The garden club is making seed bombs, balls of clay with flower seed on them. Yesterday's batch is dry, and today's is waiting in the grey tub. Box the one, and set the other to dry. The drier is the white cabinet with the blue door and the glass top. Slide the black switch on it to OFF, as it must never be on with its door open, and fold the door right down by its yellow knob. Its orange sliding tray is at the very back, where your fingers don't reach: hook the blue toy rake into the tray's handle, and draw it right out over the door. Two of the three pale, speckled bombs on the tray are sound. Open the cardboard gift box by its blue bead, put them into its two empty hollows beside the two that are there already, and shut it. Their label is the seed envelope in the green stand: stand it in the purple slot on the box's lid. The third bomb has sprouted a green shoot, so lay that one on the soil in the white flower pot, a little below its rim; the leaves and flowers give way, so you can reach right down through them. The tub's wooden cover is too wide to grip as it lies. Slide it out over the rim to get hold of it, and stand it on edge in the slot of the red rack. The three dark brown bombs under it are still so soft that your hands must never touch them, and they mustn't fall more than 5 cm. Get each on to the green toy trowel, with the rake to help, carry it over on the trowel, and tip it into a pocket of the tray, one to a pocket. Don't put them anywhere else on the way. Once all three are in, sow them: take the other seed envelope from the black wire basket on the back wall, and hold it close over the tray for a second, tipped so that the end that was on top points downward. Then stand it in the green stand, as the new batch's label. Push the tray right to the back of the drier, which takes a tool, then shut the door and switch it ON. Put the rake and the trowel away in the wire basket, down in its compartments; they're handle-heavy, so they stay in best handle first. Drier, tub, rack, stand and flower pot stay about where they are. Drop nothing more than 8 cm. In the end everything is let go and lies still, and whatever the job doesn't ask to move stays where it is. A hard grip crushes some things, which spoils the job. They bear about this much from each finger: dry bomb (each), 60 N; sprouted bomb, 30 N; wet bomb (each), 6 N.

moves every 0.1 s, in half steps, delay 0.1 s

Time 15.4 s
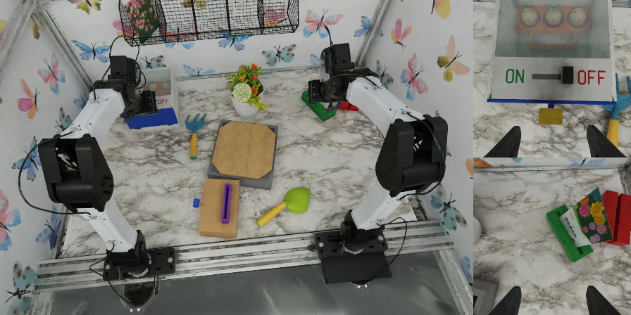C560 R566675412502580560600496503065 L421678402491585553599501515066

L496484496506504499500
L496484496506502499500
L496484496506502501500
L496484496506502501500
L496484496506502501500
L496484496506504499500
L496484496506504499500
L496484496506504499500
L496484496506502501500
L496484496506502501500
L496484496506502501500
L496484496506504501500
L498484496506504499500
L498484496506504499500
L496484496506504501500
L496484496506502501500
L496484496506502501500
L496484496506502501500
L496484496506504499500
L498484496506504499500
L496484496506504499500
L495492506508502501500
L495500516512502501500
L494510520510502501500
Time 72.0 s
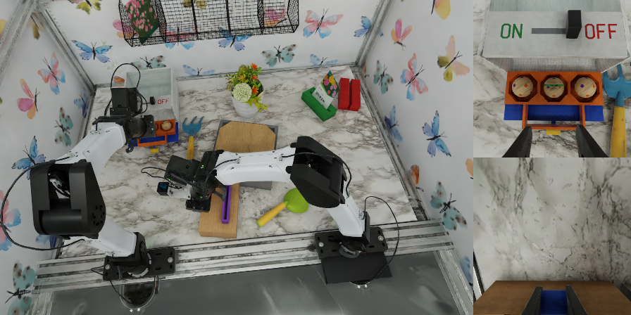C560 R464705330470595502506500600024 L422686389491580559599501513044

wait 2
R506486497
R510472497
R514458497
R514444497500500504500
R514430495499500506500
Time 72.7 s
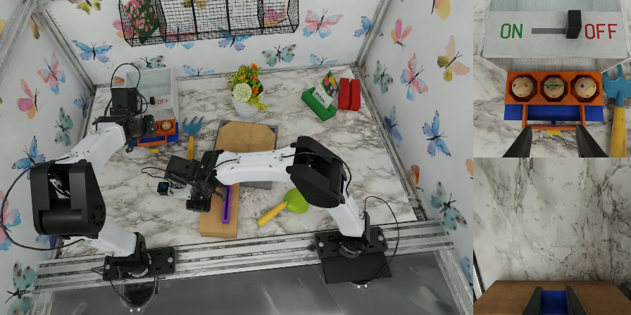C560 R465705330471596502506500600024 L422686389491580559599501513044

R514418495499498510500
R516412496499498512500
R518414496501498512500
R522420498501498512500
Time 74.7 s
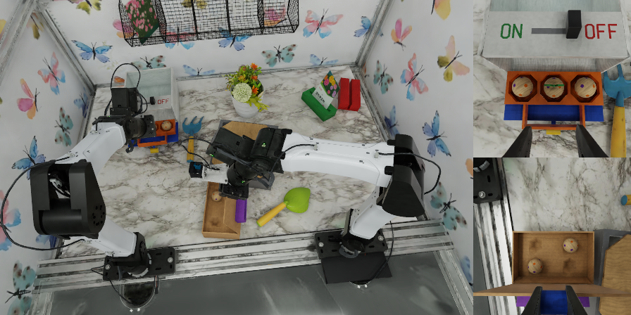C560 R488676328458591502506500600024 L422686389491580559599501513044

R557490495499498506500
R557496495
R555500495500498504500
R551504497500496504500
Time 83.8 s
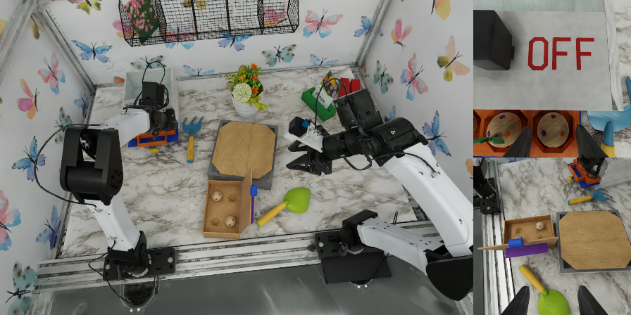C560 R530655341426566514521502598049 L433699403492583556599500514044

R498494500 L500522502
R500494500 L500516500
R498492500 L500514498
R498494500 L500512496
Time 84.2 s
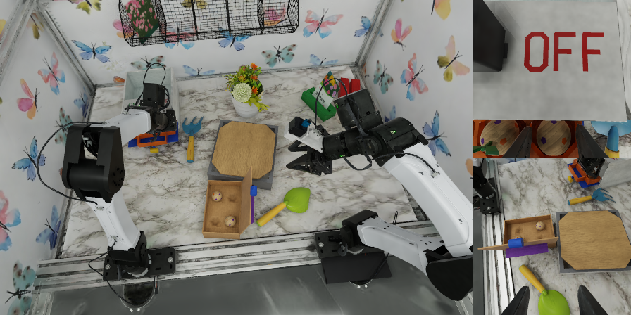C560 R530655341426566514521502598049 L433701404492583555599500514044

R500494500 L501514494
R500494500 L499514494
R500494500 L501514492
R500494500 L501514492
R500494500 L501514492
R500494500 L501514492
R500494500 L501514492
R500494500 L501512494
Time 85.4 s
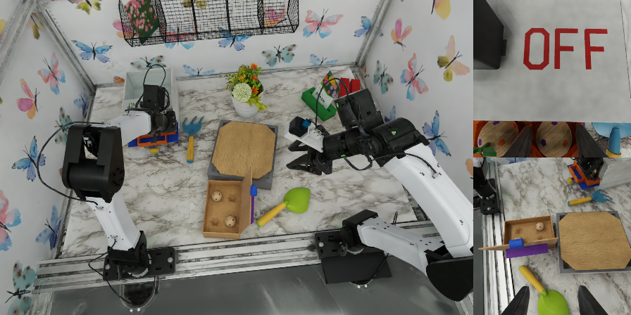C560 R530655341426565515520501598049 L433702404492582556599500514044

L500506496
L501506494
L501506494
L501506494
L501506494
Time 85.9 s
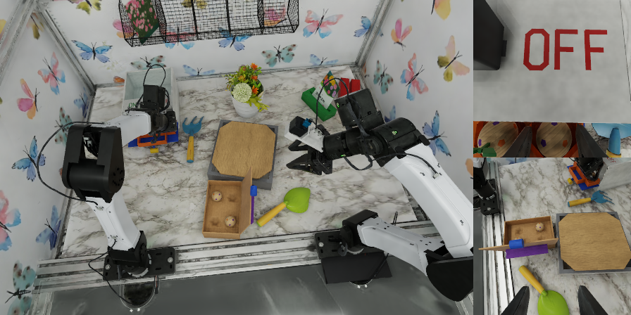C560 R530654341425565515520501598049 L433702404492582557599500514044

L501506494
L501506494
L501506494
L501506494
L501506494
L501504494496502500495
L501504494496502502495
L501504494496502500493
L501504494496502500493
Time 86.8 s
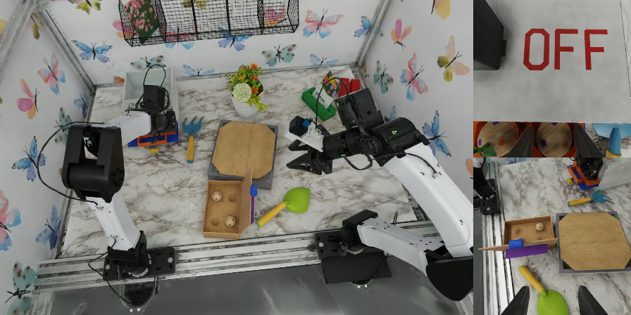C560 R530654341425565515520501598049 L433702404492582557599500514039

L500502496496500500493
L502498502498502500493
L502498502500502500493
L502498502500500500495
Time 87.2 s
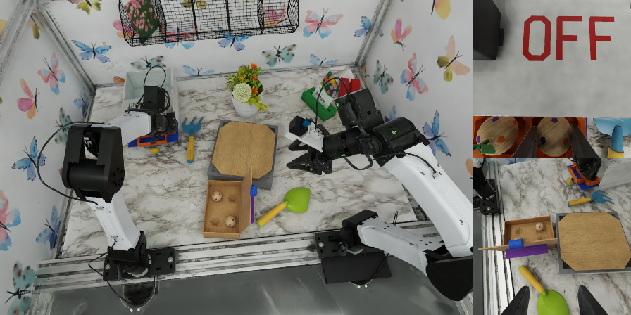C560 R530654341425565515520501598049 L433703403492583555599501514033

L502498502500500500495
L502498502500500500506
hold
hold
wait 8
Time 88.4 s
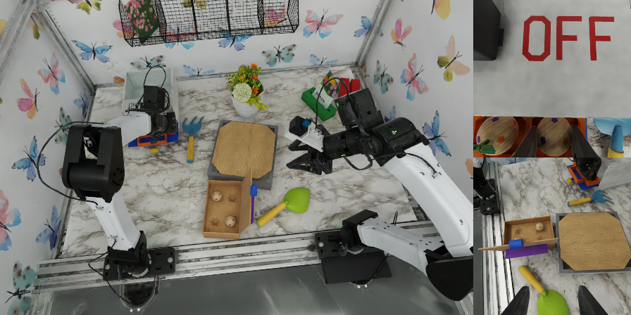C560 R530654341425565515520501598049 L433703403492583555599501514033

hold
L504464474494508501500
L509430449486514503500
L528410418488536503500
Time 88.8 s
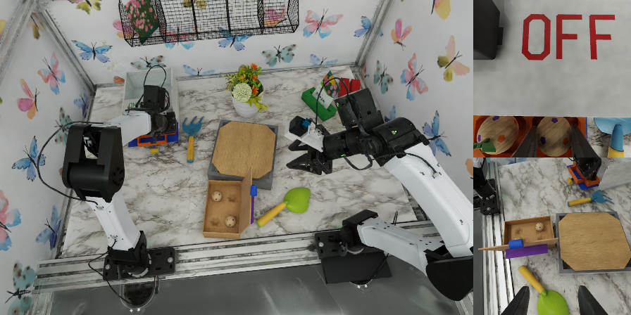C560 R530654341425565515520501598049 L433702402492584553599501513033

L546394400496554502500
L558408379498568502500
L565436363496574502500
L566462357492578503500
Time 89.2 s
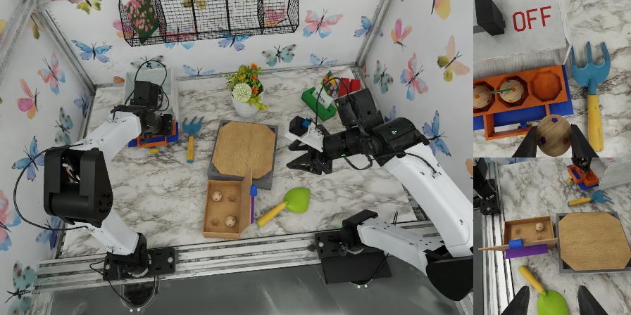C560 R530654341425565515520501598049 L437688388501586551600504491033

L566470357492578503500
L567472362494580503500
L567474366496582502500
L564486369496582502500
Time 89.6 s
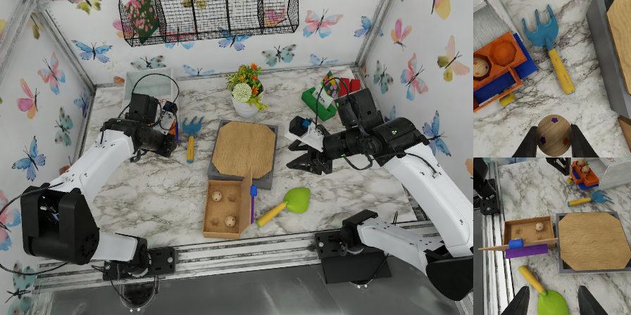C560 R530654341425565515520501598049 L446683368516589543590505456033

L562496373494582501500
L562506377494580501500
L559508381496580500500
L559514385496578500500
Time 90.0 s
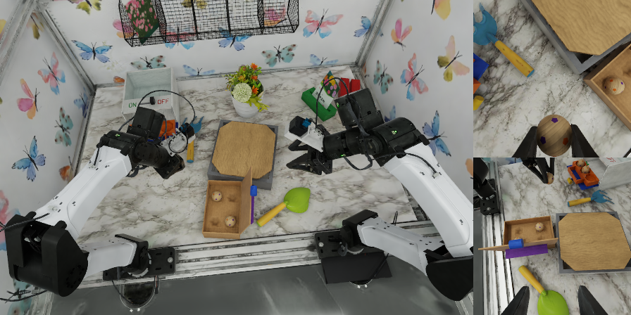C560 R530654341425565515520501598049 L456683350528591531566505425033

L559516389496578498500
L558520393496576498500
L558524395496576498500
L556526397494572497500
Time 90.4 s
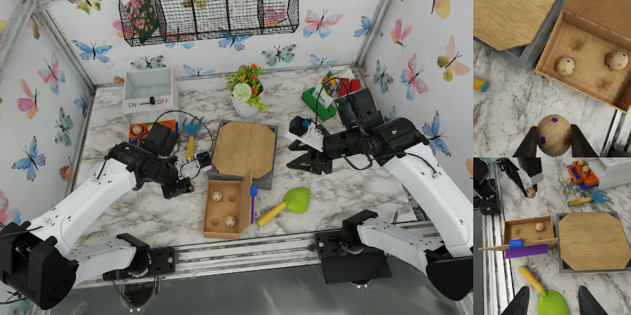C560 R530654341425565515520501598049 L465686334534593514532503405033

L554528399492568497500
L535516429494544495500
L518508459497524494500
L506500482497510494500
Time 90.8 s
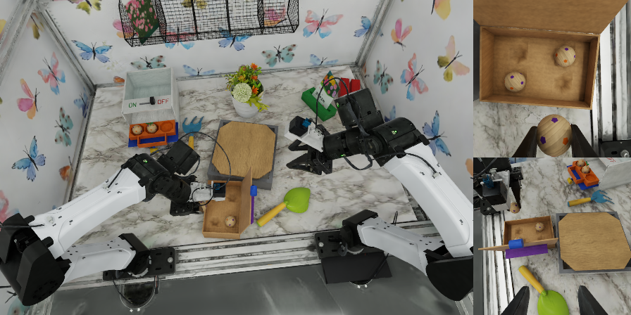C560 R530654341425565515520501598049 L472690321535594500501500400033

L505500486499506494500
L505500486497504494500
L505500488497504492500
L503500488497504492500
L505500488497504492500
L505500488497504494500
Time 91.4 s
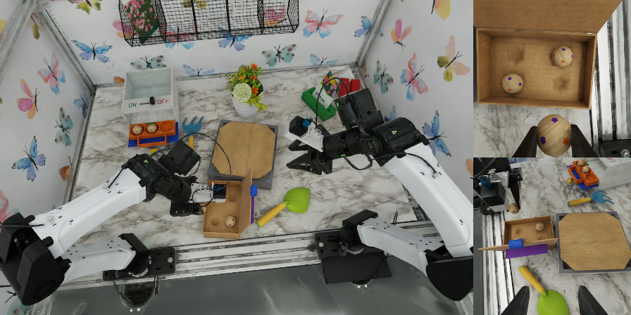C560 R530654341425565515520501598049 L472690321535594500499500400033

L505500488499504494500
L505498488499504494500
L503498488499502492500
L503498490499502492500
L503498490499502492500
L505496488499504492500
L505496488499504492500
L505496488499504492500
L505496488499502492500
L505496488499504492500
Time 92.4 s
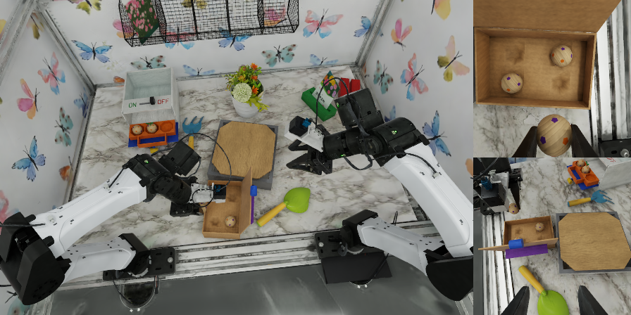C560 R530654341425565515520501598049 L472691321535594499499500400033

L505496490499502494500
L505496492499502494500
L505496492499502494500
L505496492499502494500
L505496492501502494500
L505496492501502494500
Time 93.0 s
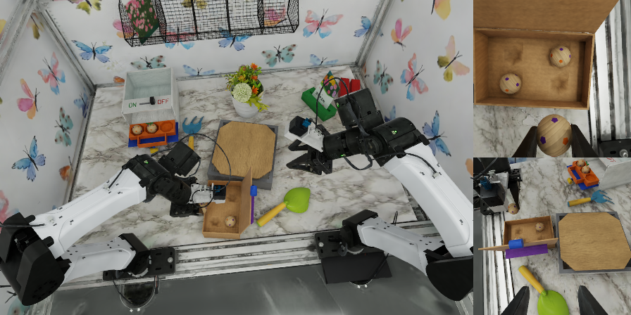C560 R530654341425565515520501598049 L472691320535594499499499400033

L503496494501502494500
L502496496
L528514505503498490500
L553530511507494487500
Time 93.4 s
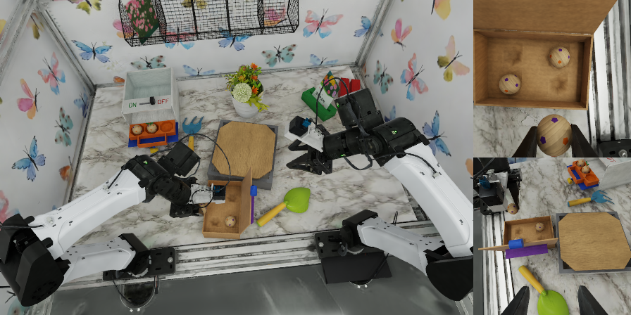C560 R530654341425565515520501598049 L472691320536593499499499400033

L555530515509492487500
L553538513507492489500
L545540514507494491500
L535536511507494495500
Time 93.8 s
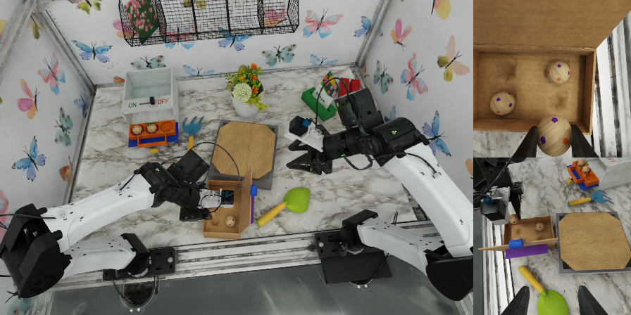C560 R530654341425565515520501598049 L479697319539592499498500400033

L525534508505496494500
L519530510507496495500
L513530509505498494500
L508528505504498498500
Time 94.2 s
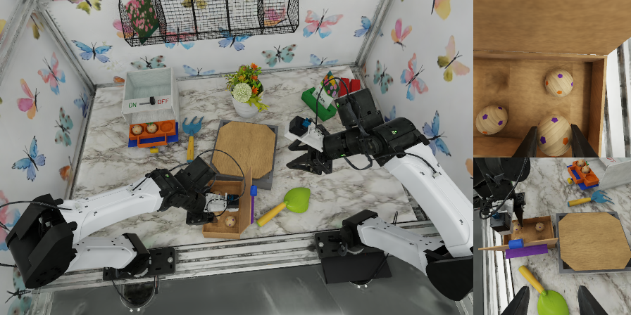C560 R530654341425565515520501598049 L481703319539592499498500400033

L506520505502498498500
L504516504
L500516502502498500500
L498518500
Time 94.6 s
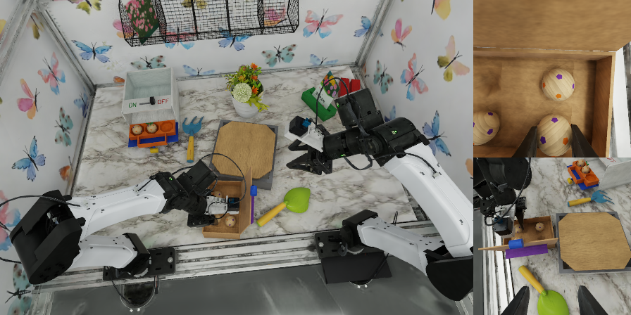C560 R530654341425565515520501598049 L481707318538592499498500400033

L498518500500498500500
L498516500
L502510502
L504504504
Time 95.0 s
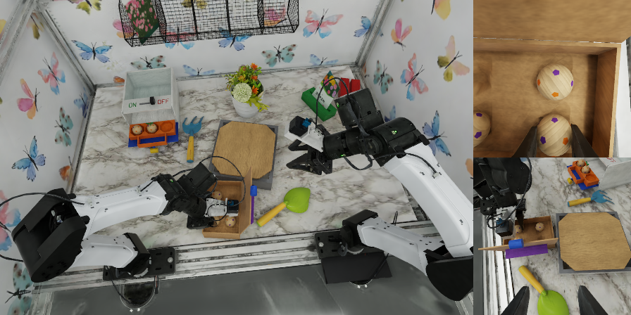C560 R530654341425565515520501598049 L480709318537593498498499400033

L504502504
L502502504
L502502502
L502502502
L502502502
L502502502
L502502502
L502502502
L502502504
L502502502
hold
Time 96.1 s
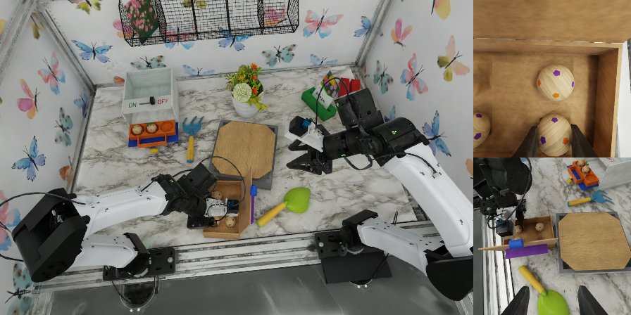C560 R530654341425565515520501598049 L480709318537593498498499400033

hold
hold
hold
hold
hold
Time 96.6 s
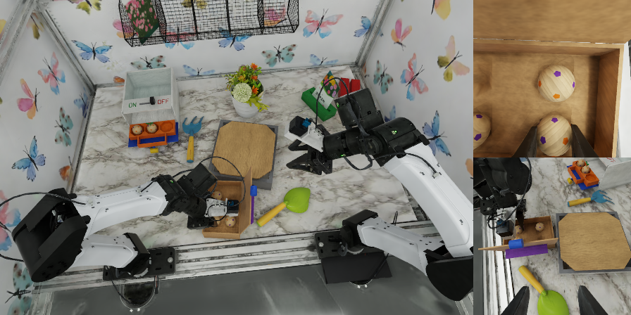C560 R530654341425565515520501598049 L480710318538593499498499400033

hold
hold
L500500502500500502514
L500500502500500502510
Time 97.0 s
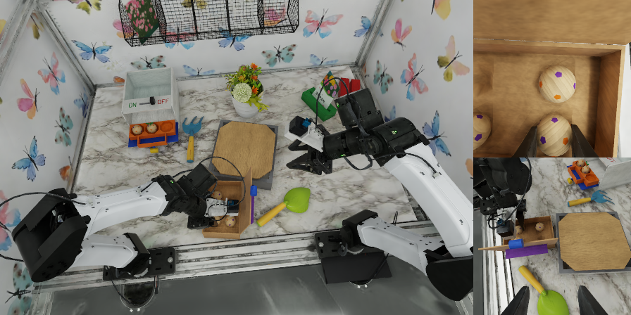C560 R530654341425565515520501598049 L481710318538592499498499400035

L500500500500500502505
hold
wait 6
L487480491495500506500
L474460481491500511500
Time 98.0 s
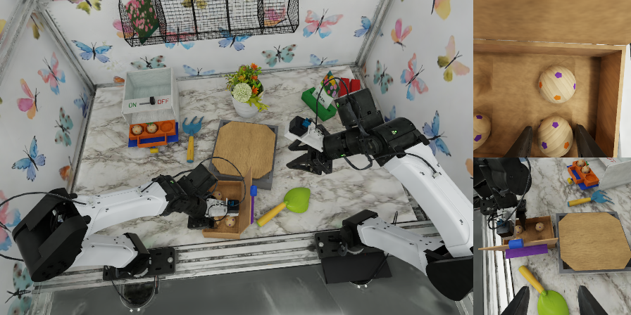C560 R530654341425565515520501598049 L481710318538593499498499400043

L475436486493498509500
L482420494
L476420516502484498500
L463426533504470496500
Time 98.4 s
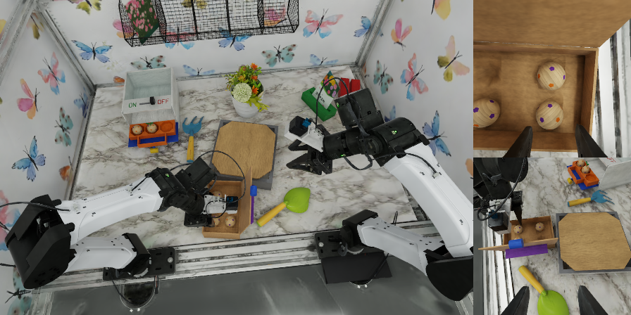C560 R530654341425565515520501598049 L479700317535594497499498400043

L450442546507458495500
L449448551507454493500
L449456553507452493500
L451456556509452493500
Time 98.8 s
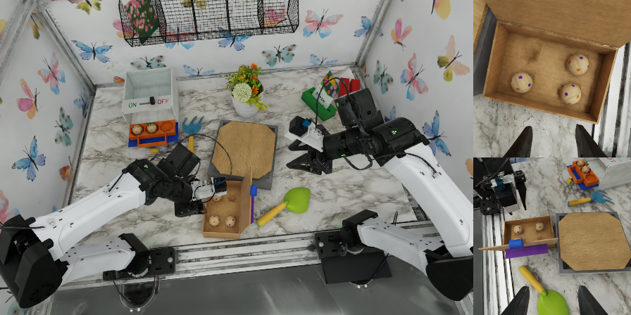C560 R530654341425565515520501598049 L472692325537592508520500402043

L450454558509452493500
L450454560511452491500
L448456563511452491500
L448458565513452491500
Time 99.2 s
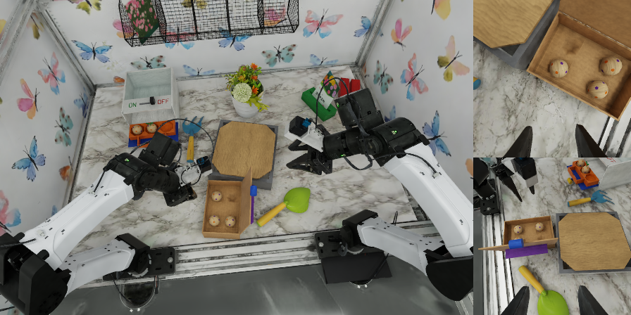C560 R530654341425565515520501598049 L464686334536591521545503411043

L445460569513452491500
L445464573515454491500
L462470559515466493500
L464474563515468493500
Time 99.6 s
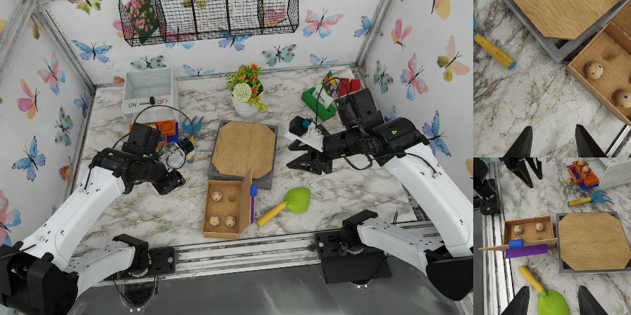C560 R530654341425565515520501598049 L454683342531589532567503425043

L457476572515466493500
L459476569515468493500
L455478574517466494500
L453478578519466494500
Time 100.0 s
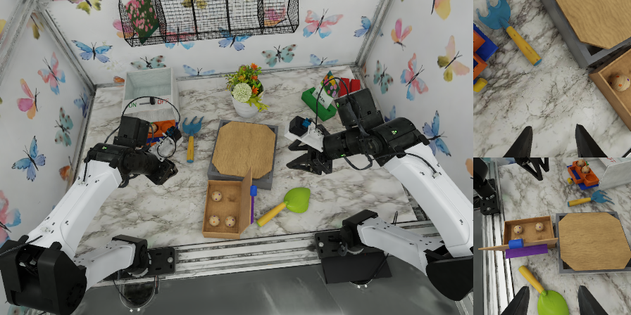C560 R530654341425565515520501598049 L448683350527588538578503438043

L453478576518468496500
L450480580518466496500
L448482584518466496500
L444484583518466496500
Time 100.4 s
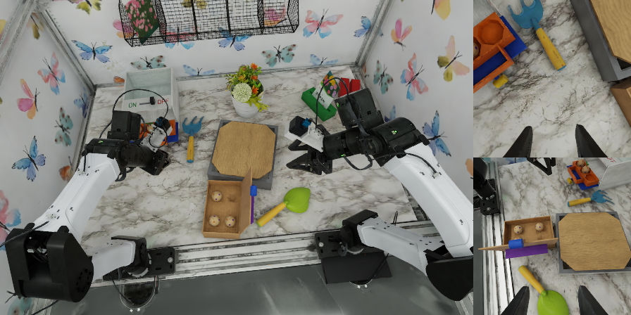C560 R530654341425565515520501598049 L441683358521587544588503452043

L442488585518464498500
L440488587518464498500
L440488587518464498500
L434490588518462498500
